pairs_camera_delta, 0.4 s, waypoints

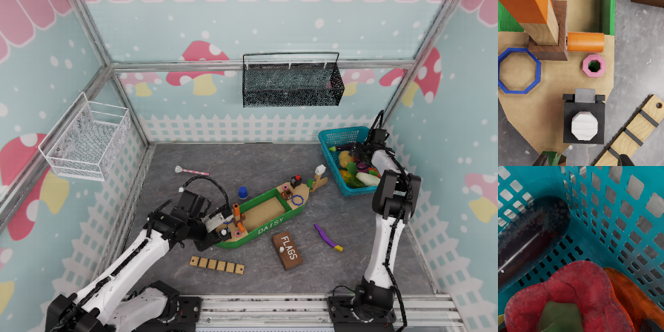R 522 -47 1106, 18 -1 98, 84 52 -15, 77. L -109 225 782, 44 35 83, 51 67 -54, 42. Camera 886, 0 -63 -78

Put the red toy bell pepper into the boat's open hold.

R: position x=-2 y=+4 z=+2 rotation rx=-0.6 ry=-0.6 rz=+0.2 grip=-1 | L: position x=-3 y=-3 z=-10 rotation rx=+0.3 ry=+0.4 rz=+0.7 grip=+1
